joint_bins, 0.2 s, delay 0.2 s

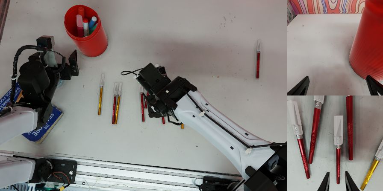R joints 47 109 75 -54 0 33, 238 -48 36, 2 3 -100, 25 -97 -3, 25. L joints -2 91 20 43 -4 -1, 378 304 57, 89 4 -45, 4 -100 -1, 93. Camera 140 4 746, 18 2 -98, 11 -99 0

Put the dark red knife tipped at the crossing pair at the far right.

128 128 128 128 128 128 70 128 128 128 128 128 128 255
